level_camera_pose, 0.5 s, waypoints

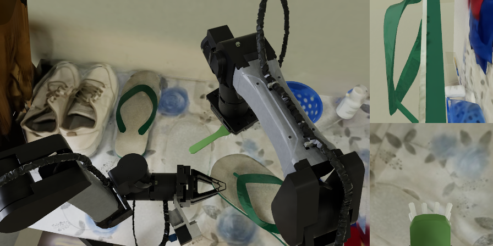R 101 655 392, 8 99 8, 54 2 -84, 25. L 72 689 263, 100 0 -1, 0 100 9, 10. Camera 799, 0 85 52, 100 0 0
R525664348508599508554502416025 L518672316600500499500600509010

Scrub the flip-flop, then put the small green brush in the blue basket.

R536647335506599510550506414000 L515673331597502476500599510000
